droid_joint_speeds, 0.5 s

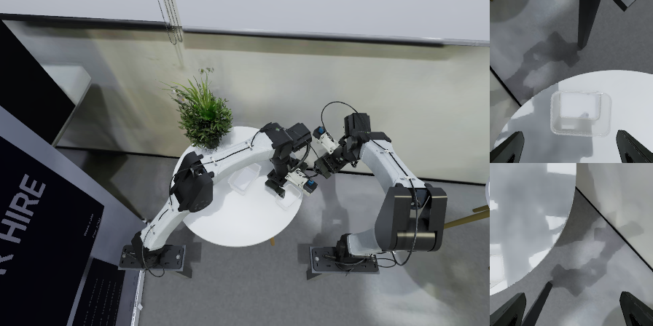R joints 0 84 57 -46 -16 -40, 308 -267 101, 29 26 -92, 66 -75 -1, 92. L joints -57 137 128 -73 21 75, 217 -141 97, -23 -31 -92, -73 68 -5, 88. Camera -132 -14 886, 48 3 -87, 2 -100 -2

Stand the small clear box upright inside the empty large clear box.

[0.00, 0.00, 0.00, 0.00, 0.00, 0.00, 0.00, -0.01, 0.03, -0.06, -0.01, 0.00, 0.03, 0.05]
